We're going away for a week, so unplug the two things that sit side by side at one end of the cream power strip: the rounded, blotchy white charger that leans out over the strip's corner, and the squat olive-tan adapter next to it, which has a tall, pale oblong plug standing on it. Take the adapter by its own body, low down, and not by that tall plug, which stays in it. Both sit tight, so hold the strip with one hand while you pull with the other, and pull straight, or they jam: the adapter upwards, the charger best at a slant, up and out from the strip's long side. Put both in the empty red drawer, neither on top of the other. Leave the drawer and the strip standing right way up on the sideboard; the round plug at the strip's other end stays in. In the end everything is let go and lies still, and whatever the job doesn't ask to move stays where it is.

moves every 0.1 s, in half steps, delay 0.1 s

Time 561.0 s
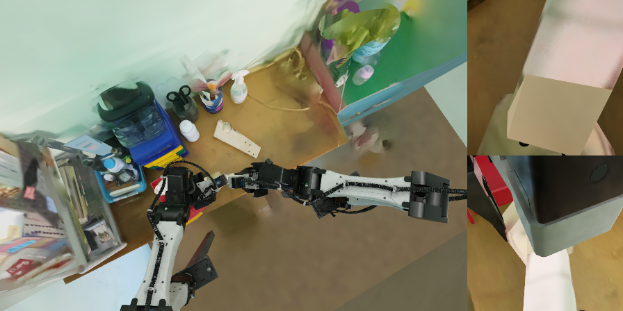C581 R505705261423563505495486599029 L485718259547582533543511411055

R514484512 L486498504501496507490
R512484511 L486498504501496507490
R513484510 L486498504501496507490
R512484511 L486500504500496509490
R512484511 L486500504500496509490
R512484511 L486500504500496509490
R512484511 L486498504501496507490
R512484511 L486500504501496507490
R511488509 L487502502500496509490
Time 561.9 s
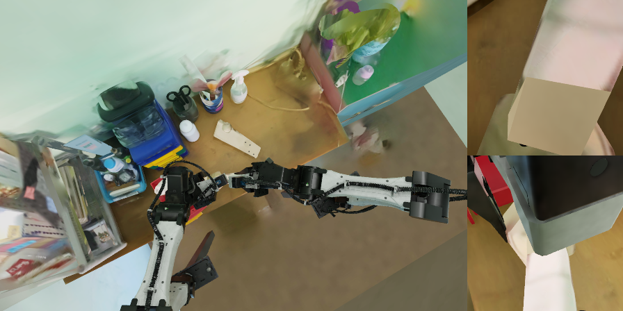C581 R505704261423563505495485599029 L485718259547582533543512411055

R509494505 L487504499500496509490
R503498502 L487504499500496509490
L488504498498496508490
L488504498498496508490
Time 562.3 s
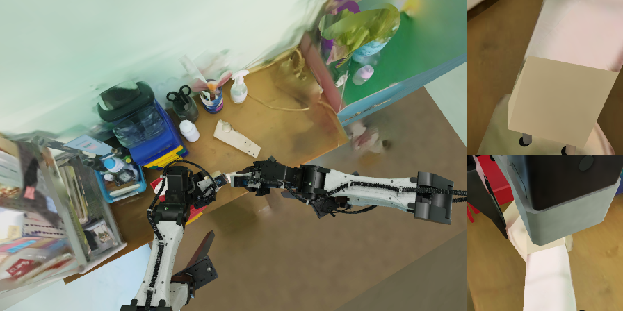C581 R506703262423563505495485599029 L485717260547581534543512411055

L488504498498496508490
R501498503 L486506497498496508490
L486506497498496508490
L486506497498496508490
L486506497498496508490
L486506497498496508490
L489506496498496508490
L491504495499496506490
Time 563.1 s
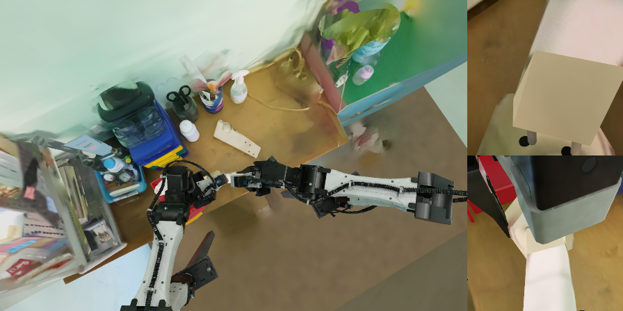C581 R506703262422563506495485599029 L485717260546582534544513411055

L494504494
L497502494
L498502495
L499502493
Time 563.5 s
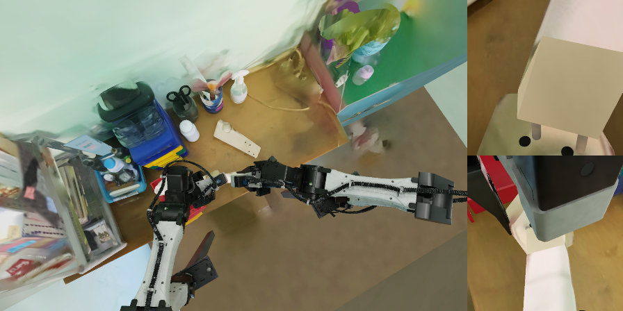C581 R506703262422563506495485599029 L484718260544583535544514411055

L499502493
R498498503 L499502493
R498498503 L499502493
R497498501 L499502493
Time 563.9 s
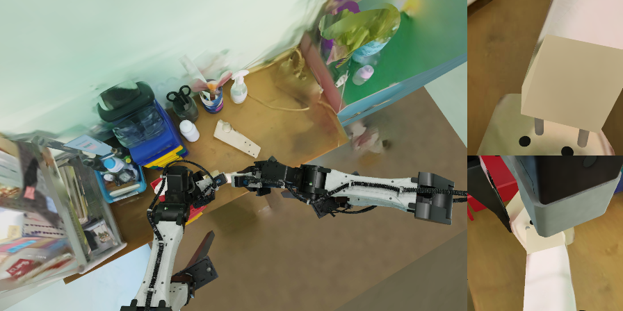C581 R507703262423563506495485599029 L484718260544583535544514411055

L499502493
L499504493
L499506493
L500508491
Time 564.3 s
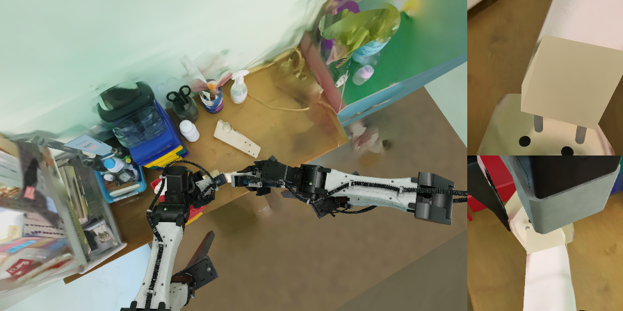C581 R507703262422563506495485599029 L483717260543583536544515412055

L500508491
L499508493
L502508492
L500508491
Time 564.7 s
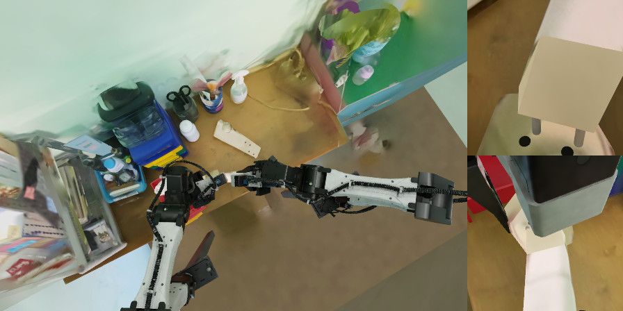C581 R506703262422562506495485599029 L484717260543583536544515412055

L502508492
L502508492
L500508491
L500508491
L502508492
L502508492
L502508492
L502508492
L502508492
L500508491
L499508493
L499506493
L500506496
L500506496
L498506495
L498506495
L498506495
L500506496
L500506496
L500506496
L500506496
L498506495
L500506496
L500504496
L499502497
L499502497
R497500501504500500490 L499502497
R496500500510500499490 L499502497
R496500500509500500490 L499502497
R496500500507500499490 L499502497
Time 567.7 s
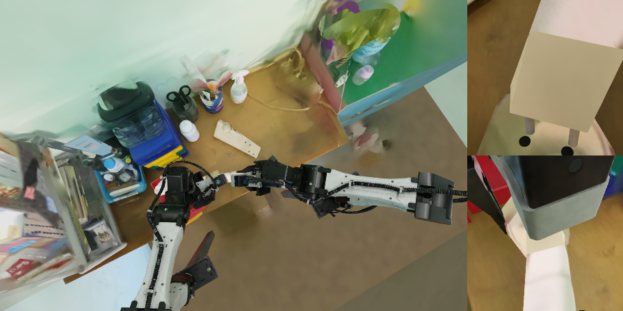C581 R506703262422562507495484599029 L484717260543583535544515411055

R495500502 L499502497
R495500502 L499502497
R496500500 L499502497
R496500500
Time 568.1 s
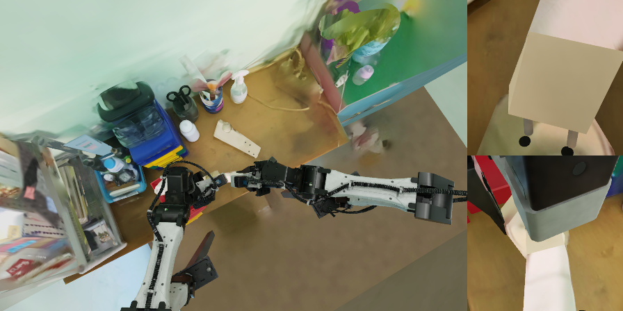C581 R506703262422562507496483598029 L484718260543583535544514411055

R496502500
R496502500
R496500500
R496502500
R496502500
R496502500
R496502500
R492502498504498497490
R490502497
R490500497
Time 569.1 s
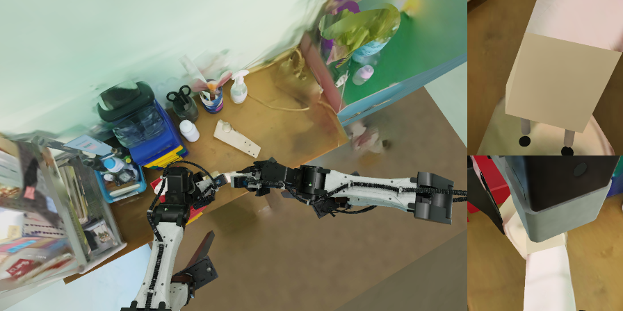C581 R506703262422563508495482598029 L484718259543583535544514411055

R491494500
R492490502
R492490502
R491490500
R490490501
R492490502
R492490502
R493490501
R492490502
R492490502
R492490502
R492490502
R492490502
R492488502
R493488501
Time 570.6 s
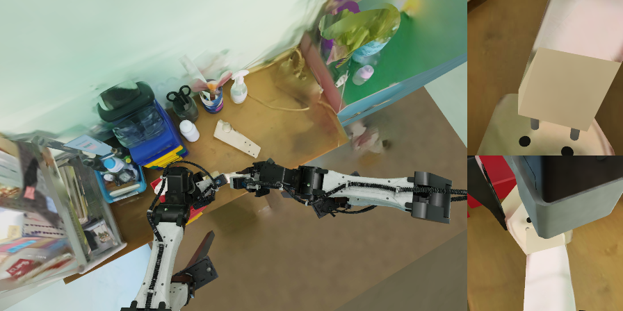C581 R506705262423564507494482598029 L484718259543583535544514411055

R493488501
R495490502
R495490502
R494490499
R494490499
R494490499
R496490500
R495490502
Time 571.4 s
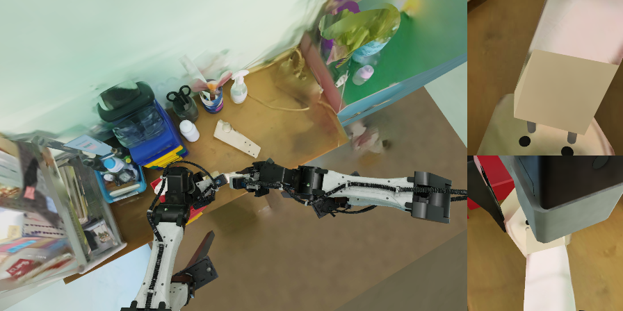C581 R506704262423564508495481598029 L484718259543583535544514411055

R496492500
R497494501
R497496501
R498496499
R498496499
R497496501
R497496501
R498496499
R498496499
R498496499
R497496501
R498496499
R498496499
R498496499
R497496501
R497496501
R498496499
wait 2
R497498501
R496496500
R496498500
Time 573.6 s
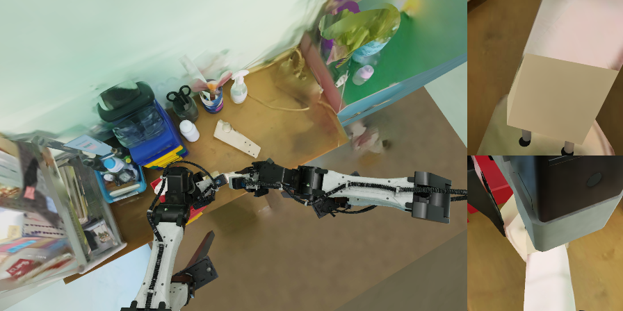C581 R505703262423563508495481598029 L484718259543583535544514411055

hold
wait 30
R498502499
hold
R498502499
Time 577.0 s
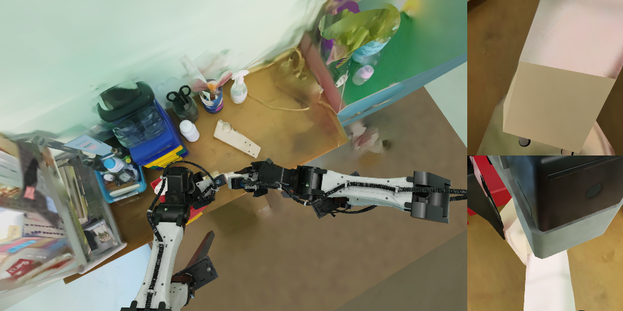C581 R504703262423563508494481598029 L484718259543583535544514411055

R497500501
R497500501
R496500500
R496500500
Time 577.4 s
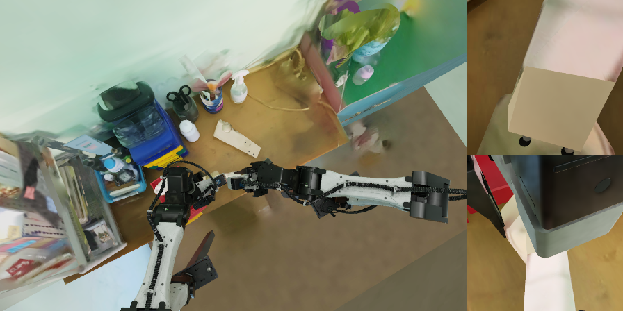C581 R504704262423564508494481598029 L484718259543583535544514411055

R496498500
R496498500
R497498498
R497498498
R497498498
R497498498
R497498498
R497498498
hold
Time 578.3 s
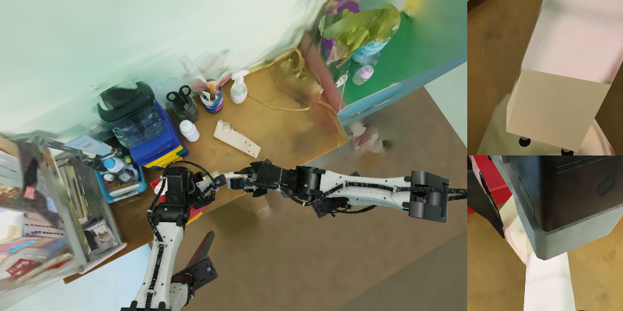C581 R504704262423564508494481598029 L484718259543583535544514411055

hold
hold
hold
hold
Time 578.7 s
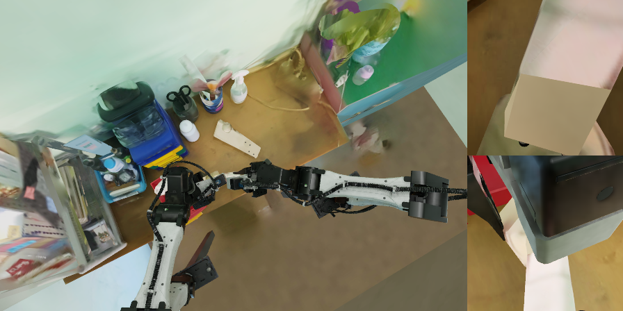C581 R504704262423563508494481598029 L484718259543583535544514411055

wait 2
R500502500
R498504499
R498504499
R497504498
R497504498
R497504498
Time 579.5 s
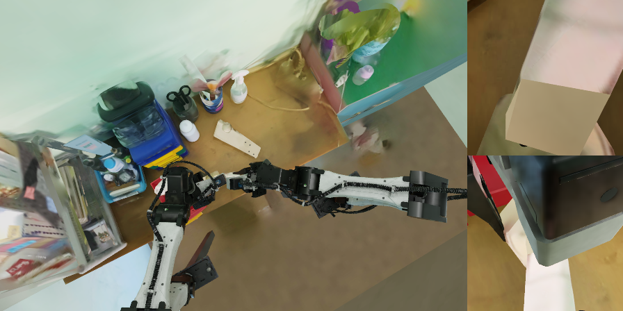C581 R503704262423563508495481598029 L484718259543583535544514411055

R497504498
R497504498
R497504498
R498504499
hold
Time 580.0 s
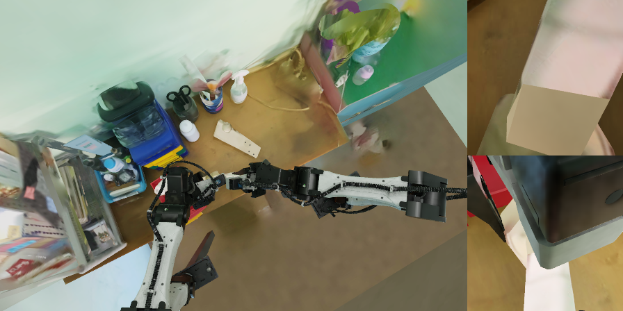C581 R503704261423563508495481598029 L483718259543583535544514411055

hold
hold
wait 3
R501502498501500498529
R501502498501500498529
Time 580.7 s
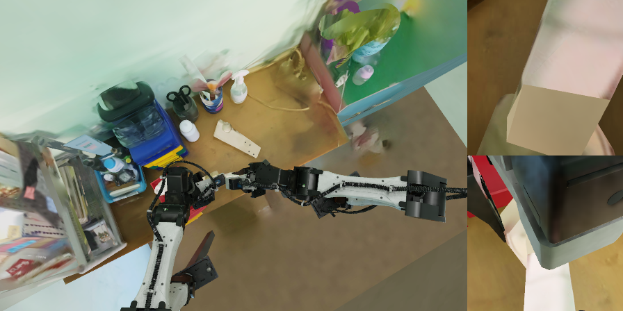C581 R503705261423563508495481598030 L483718259543583535545514412055

R501502498501500498524
R503504502
R506504506
R506506506
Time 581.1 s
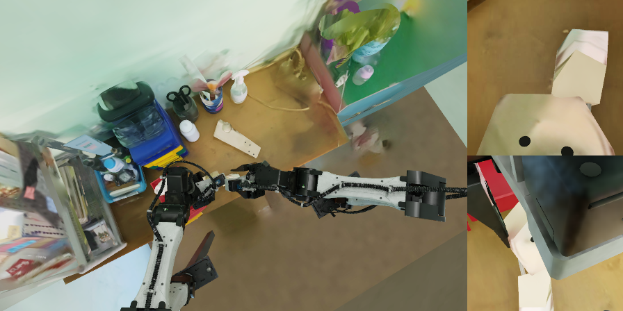C581 R502704261422562507494481598056 L483718259543583535544514411055

R504506505500500504500
R502506505499498513500
R503508504499496522500
R504512505496494528500
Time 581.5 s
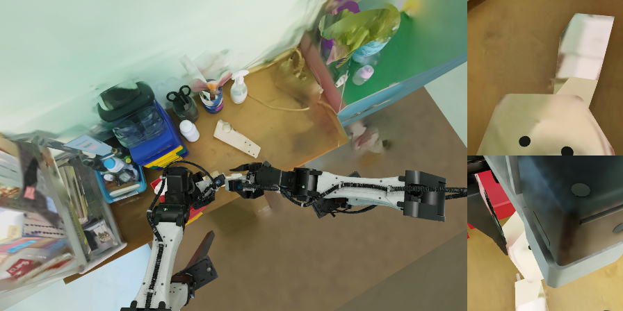C581 R501704261419558508495480598056 L483718259543583535544514411055

R498504503496492532500
R493494505496492537500
R492488502497490537500
R493484501496490537500
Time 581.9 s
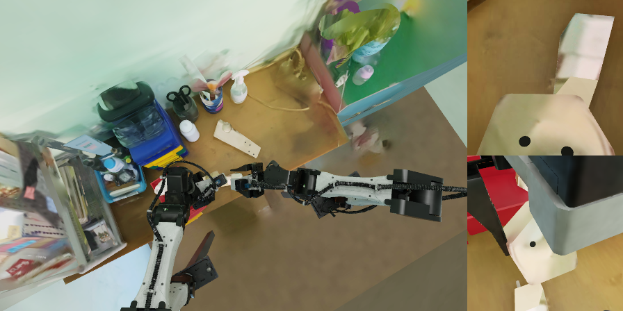C581 R501707261412547505495480598056 L483718259543583535544514411055

R493482501497490535500
R495480502496492532500
R497482501497492526500
R500484500497494521500
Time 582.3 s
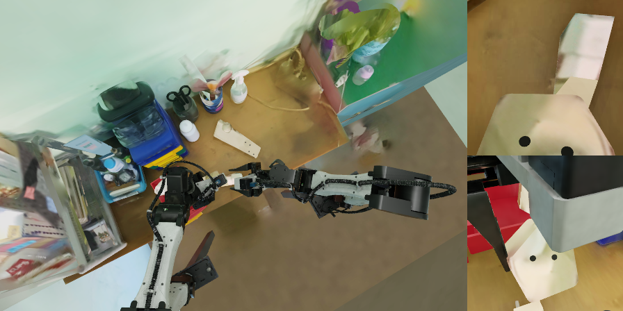C581 R500707261406533502495481598056 L483718259543583535544514411055

R502488501498496515500
R506496501498496508500
R508502502
R511506501
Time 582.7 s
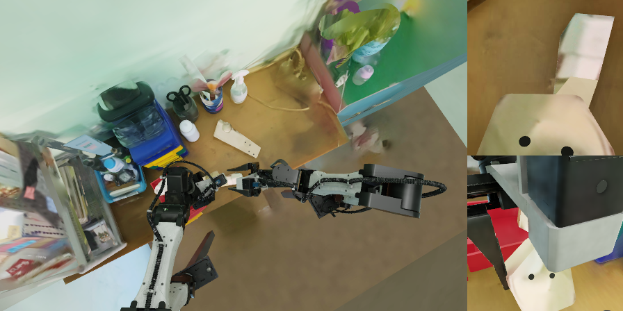C581 R498704261403524500495480598056 L483718259543583535544514411055

R512512502
R511516504496498495500
R511516504496498495500
R511516504497498494500
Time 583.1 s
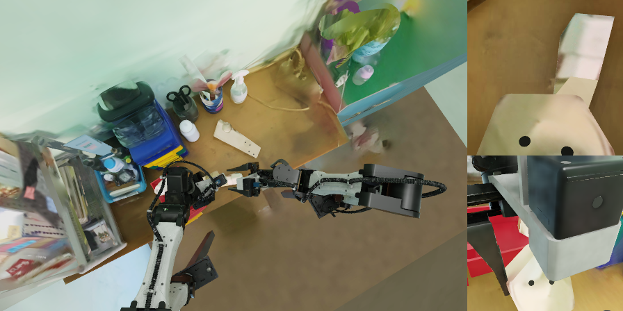C581 R498703260403523500495480598056 L483718259543583535544514411055

R512518502497500494500
R514518503497500494500
R514518503497500494500
R512518502497500494500
R511516504497500494500
R511516504497500494500
R511516504497500494500
R511516504497500494500
R511516504498500495500
R511516504498498495500
R508512502
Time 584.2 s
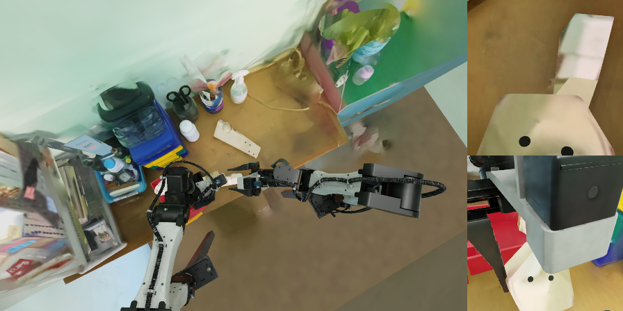C581 R499704261403523500496481598056 L483718259543583535544514411055

R505508498
R505508498
R505508498
R505508498
R505508498
R505508498
R504508500
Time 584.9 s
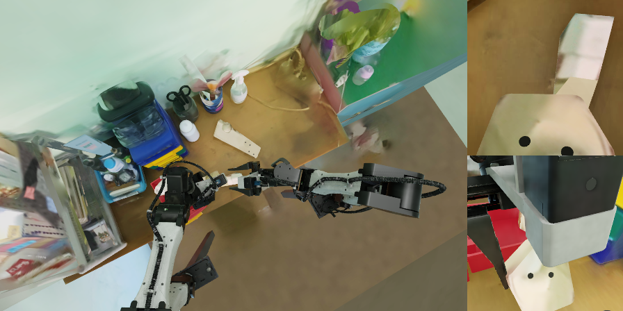C581 R499704261403523499495481598056 L483718259543583535544514411055

R504508500
R503506499
R503506499
R502504501
R503504499
R502504501
R502504501
R503506499
R502506501
R502506501
R502504501
R502504501
R502504501
R517510503502496492500 L495500504491492504490
R532518504502492488500 L491502509483482511490
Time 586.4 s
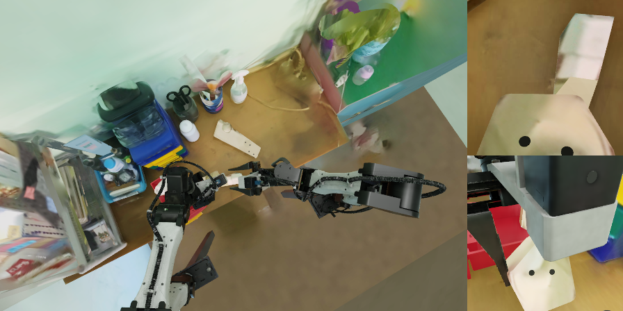C581 R500705261403524499494482598056 L483718259543583534544514411055

R552524506504488484500 L483500514471470518490
R561522502507482483500 L475500511464460523490
R561528497507480479500 L468504505458454527490
R559536492506480476500 L463510497452450528490
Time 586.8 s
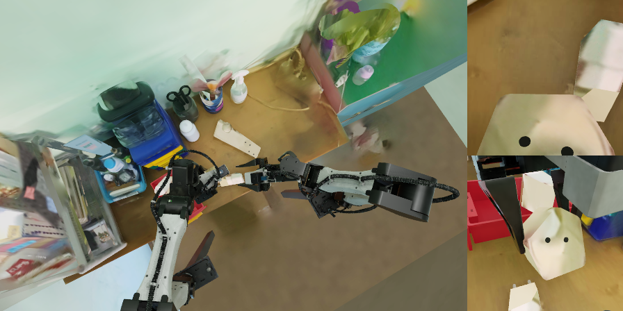C581 R507707264405531497491482598056 L483716264534588532553510416055

R549546486504484472500 L459512491449448531490
R543556485502490471500 L459512487449448531490
R533556486501494473500 L457510483448448533490
R527552492500498475500 L457508478448448533490
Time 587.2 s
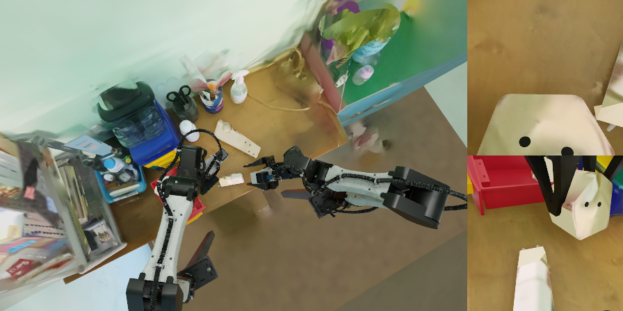C581 R514712264409541492484482597056 L481717269518596521569503428055

R520542497502502480500 L456508476448450533490
R516536500503504483500 L457506469448452533490
R511528501502504488500 L459508466449456531490
R510524503503504490500 L461510462451460530490
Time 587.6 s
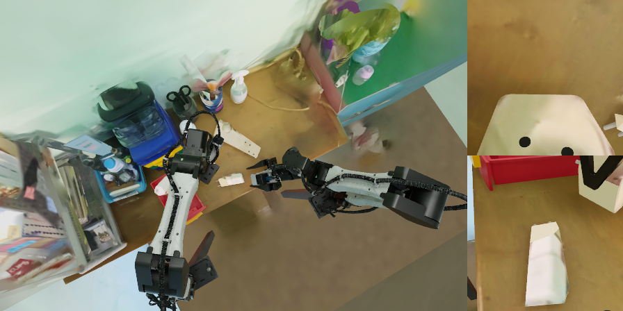C581 R516717263412547491482484597056 L478718273506600506584499445055

R507520504503504490500 L464520457456468526490
R507518504505504491500 L468528455460474523490
R505516503504502493500 L473530453466482520490
R505516503504502493500 L477528460472488517490
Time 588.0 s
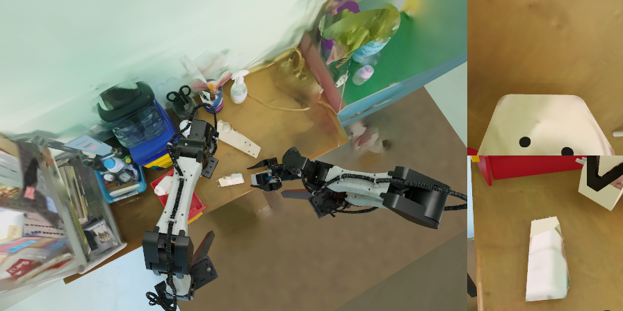C581 R517718263413548492482485597056 L476722272499600493591498458055

R505514503504502493500 L479522463476492514490
R505516503504502493500 L480518466479494513490
R505516503504502493500 L482514467480496512490
R504514505504502493500 L484508468482496513490
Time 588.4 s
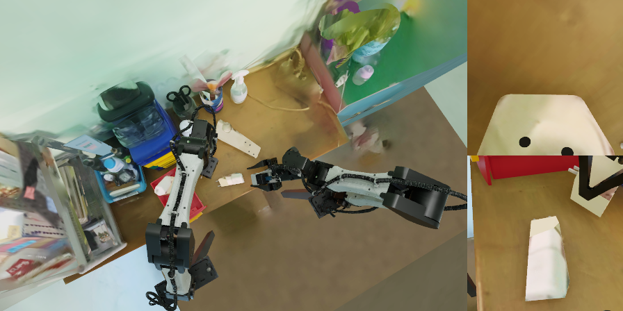C581 R517718263413548492482485597056 L475725271497599488592498462055

R504516505504502493500 L483502470483498511490
R504516505504502493500 L483502470484498512490
R505516503504502493500 L483502470483498511490
R503514502504502493500 L483502470483498511490
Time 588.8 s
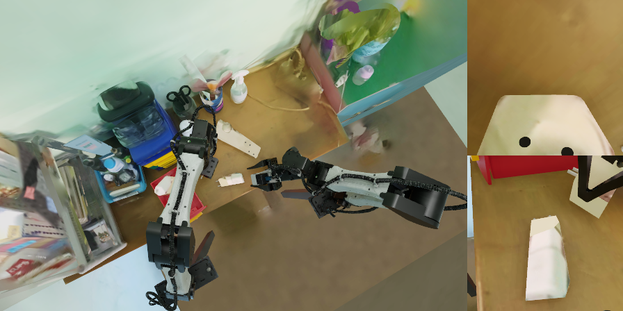C581 R517718263413548492482485597056 L475726271497599488593498463055

R505514503504502493500 L483500470483500511490
R504514505504504493500 L483500470483500511490
R504514505504504493500 L483500470485500510490
R504514505504502493500 L483500470485500510490
R505514503504502493500 L483500470485500510490
R505514503504502493500 L483500470485500510490
R504514505504502493500 L483500470485500510490
R504514505504502493500 L483500470483500509490
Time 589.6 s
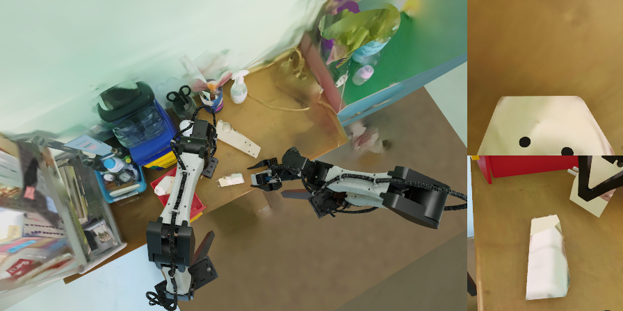C581 R517718263413549492482485597056 L475726271496599487593499463055

R504512505504502493500 L486500472484500507490
R503512504504502493500 L491500479488498505490
R503512504504502493500 L494500485491498504490
R503510504505502496500 L495498488494498503490
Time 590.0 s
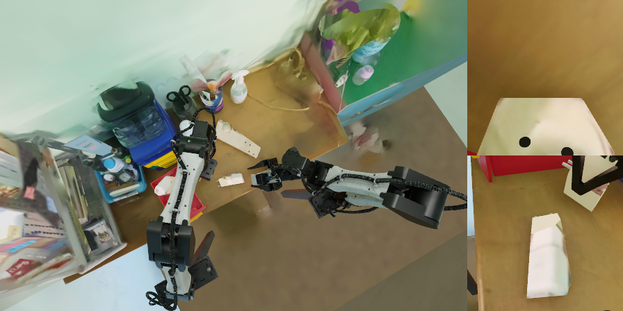C581 R517718263413549492482485597056 L474726269494598484593500462055

R502510505505504496500 L494498490494500503490
R502510505505504496500 L496498491495500502490
R502510505505504496500 L497498489495500502490
R502510505505502496500 L496498491495500502490
R503510504505502496500 L497498489495500502490
R501508503 L497498489495500502490
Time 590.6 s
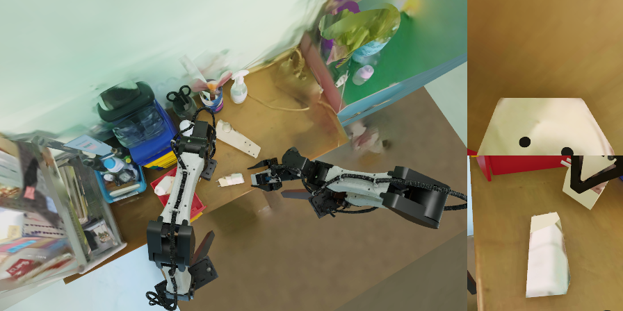C581 R517719263413549492482485597056 L474726269493598483593500463055

R501508503 L497498489495500502490
R502508501 L497498489495500502490
R502508501 L497498489495500502490
R502508501 L496498491495500502490
R502508501 L497500494
R502508501 L497500496
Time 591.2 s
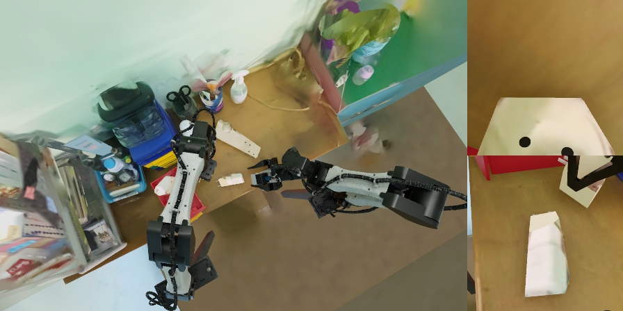C581 R517719263413549492483485597056 L473726268493598482593500463055

R502508501
R502508501
R501506498
R501504498
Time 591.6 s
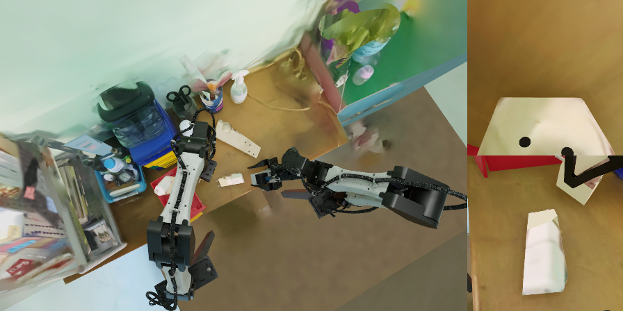C581 R517719264414550493483483597056 L473726267492598481593500463055

hold
hold
hold
hold
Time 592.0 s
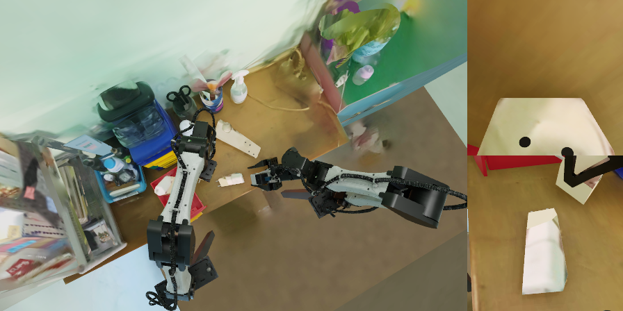C581 R517719264414550494483483597056 L473726267492598481593500463055

hold
hold
hold
hold
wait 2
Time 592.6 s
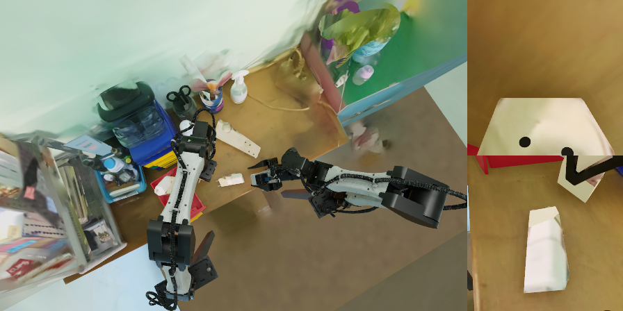C581 R517720264414551493483483597056 L473726267492598481593500463055

L500500500500500500520
L500500500500500500520
L500500500500500500518
hold
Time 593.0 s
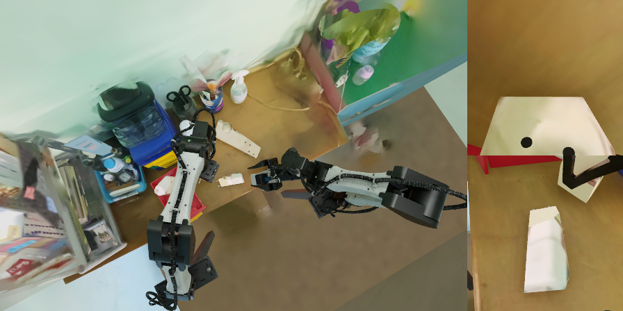C581 R517720264414551493483483597056 L473726267492598481593500463074

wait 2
L500500500509500496500
L500502500518500492500
L502502501530500487500
L506488515546500482500
L510472535560500478500
